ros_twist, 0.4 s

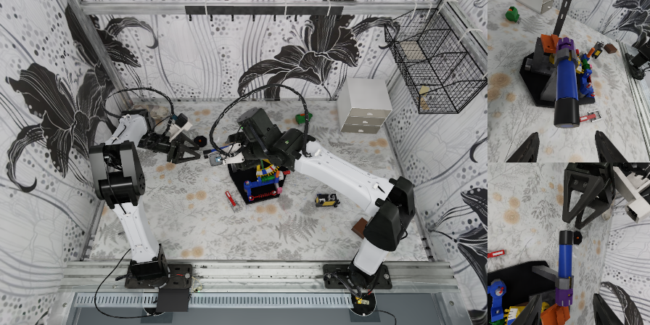R 311 80 250, 42 58 -70, 75 22 63, 50. L 366 207 162, 0 -91 -42, -90 -18 39, 51. Camera -125 39 903, 52 1 -86, 0 -100 -1

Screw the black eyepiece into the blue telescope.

right_twist: {linear: {x: 0.000, y: 0.000, z: 0.000}, angular: {x: 0.00, y: 0.00, z: 0.00}}
right_gripper: {position: 0.050}
left_twist: {linear: {x: 0.001, y: -0.008, z: -0.006}, angular: {x: 0.01, y: -0.02, z: 0.01}}
left_gripper: {position: 0.053}
